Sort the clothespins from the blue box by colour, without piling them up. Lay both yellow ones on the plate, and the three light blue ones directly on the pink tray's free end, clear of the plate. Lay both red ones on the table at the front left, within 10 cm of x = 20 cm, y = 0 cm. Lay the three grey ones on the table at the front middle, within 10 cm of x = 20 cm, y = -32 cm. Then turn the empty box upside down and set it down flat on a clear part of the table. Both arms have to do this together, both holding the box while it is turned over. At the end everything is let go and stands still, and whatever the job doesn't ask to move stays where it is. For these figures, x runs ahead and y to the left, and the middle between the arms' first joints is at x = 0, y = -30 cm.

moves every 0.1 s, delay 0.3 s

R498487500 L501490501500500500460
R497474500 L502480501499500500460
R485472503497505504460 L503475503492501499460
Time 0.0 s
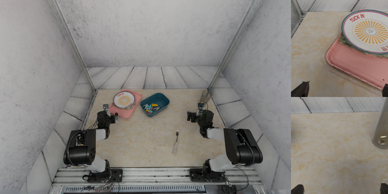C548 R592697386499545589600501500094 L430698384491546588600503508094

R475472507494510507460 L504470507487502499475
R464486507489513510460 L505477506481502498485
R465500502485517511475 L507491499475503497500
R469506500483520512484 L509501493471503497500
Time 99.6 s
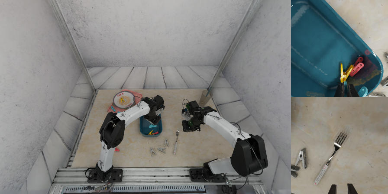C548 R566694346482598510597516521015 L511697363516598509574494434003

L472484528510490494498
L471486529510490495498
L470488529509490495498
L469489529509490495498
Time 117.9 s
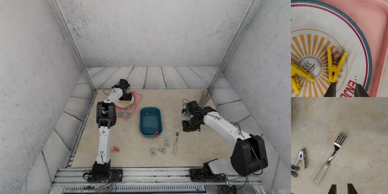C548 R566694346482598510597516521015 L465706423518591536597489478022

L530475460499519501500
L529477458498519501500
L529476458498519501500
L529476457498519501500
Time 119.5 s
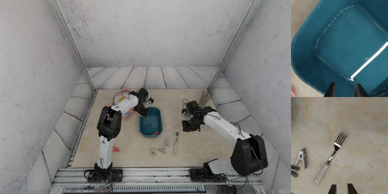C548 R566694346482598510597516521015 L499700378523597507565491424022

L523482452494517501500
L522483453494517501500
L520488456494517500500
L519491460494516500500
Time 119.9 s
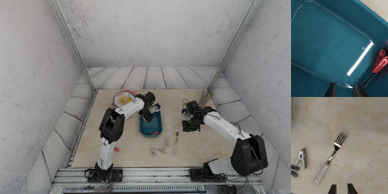C548 R566694346482598510597516521015 L508700366520598499552489415022

L513492470495512499500
L507499478496508499500
L504506484497505499500
L501510486497503500500
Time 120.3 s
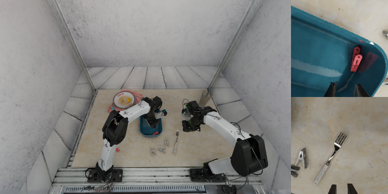C548 R566694346482598510597516521015 L515700356518598493539487409022

L502506489497503499500
L503503492498502498500
L504504492498502498500
L502506491497502499500
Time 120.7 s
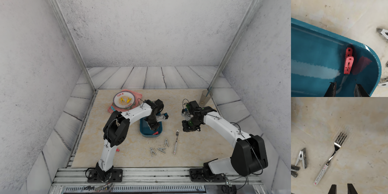C548 R566694346482598510597516521015 L515704354517598491538486409022

L503506491497502499500
L503506491497502499500
L502507490497502500500
L502505490497502500500
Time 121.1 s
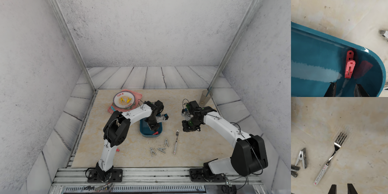C548 R566694346482598510597516521015 L515706354518598493537486408022

L502502491497502500500
L501499492497501500500
L500498492497501500500
L499498491496501500500
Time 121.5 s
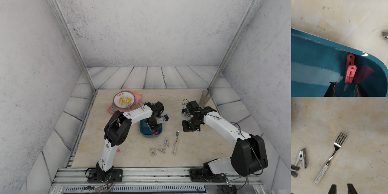C548 R566694346482598510597516521015 L516709354518598493537486408022

L499498491496501500500
L499498491496501500500
L500498493497501500500
L499498494
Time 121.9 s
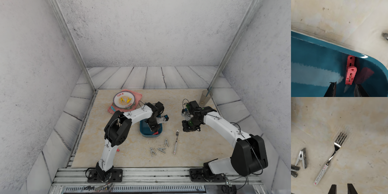C548 R566694346482598510597516521015 L516709354518598492537486408022

L500498497
L499498499
hold
hold
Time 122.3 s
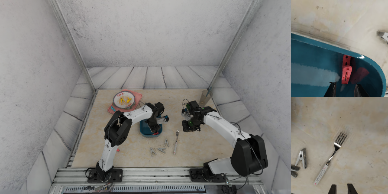C548 R566694346482598510597516521015 L516709352518598489536483408022

L500498501
L500498501
L500498501
L500498501
L501498501
hold
L501498501
L501501500
L502504498501501499500
L502508498
L502512497
L505512500
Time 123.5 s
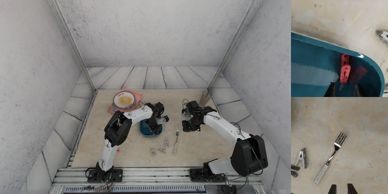C548 R566694346482598510597516521015 L516709351517598489536483408022

L505513501
L505514501
L504517500
L504516500
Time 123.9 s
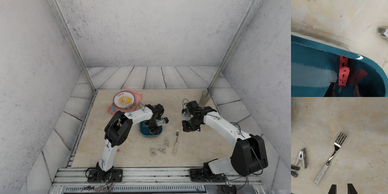C548 R566694346482598510597516521015 L516712350518598489535483408022

L503515500
L502513500
L501511499
L501511499
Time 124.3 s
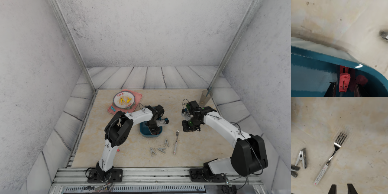C548 R566694346482598510597516521015 L517714351519598490535484408022

L500510499
L500510499499500502486
L500509499499500502486
L500506499499500501493
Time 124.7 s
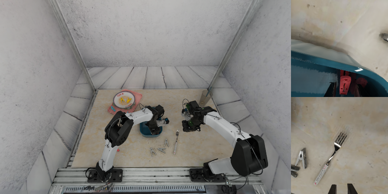C548 R566694346482598510597516521015 L517714351519598490535484408022

L500504499
L500504499
L500504499
L498493500
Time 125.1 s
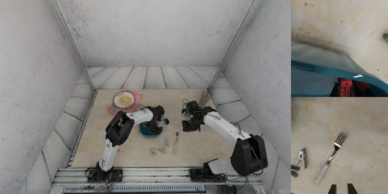C548 R566694346482598510597516521015 L517715351519598490535484408011

L496481501
L495470502
L494458504
L494451505
L492446504
L490444504
L488442504502500498500
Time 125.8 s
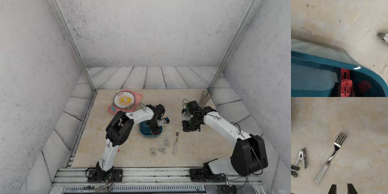C548 R566694346482598510597516521015 L518709351517598488535482408011

L489451503503500498500
L491461501503500497500
L492470500503500497500
L494473502504501497500
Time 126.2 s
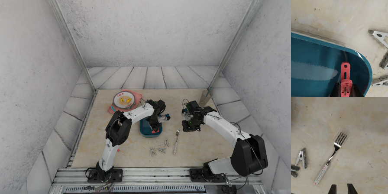C548 R566694346482598510597516521015 L517701352516598487536482408011

L495473503504501496500
L496473504504500496500
L497475504504500496500
L499482504504500497500
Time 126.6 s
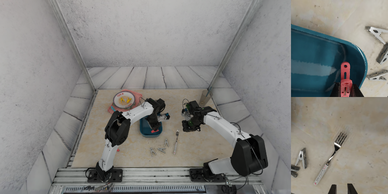C548 R566694346482598510597516521015 L516700351515598486536481408011

L500492501
hold
L500503500
L500504500
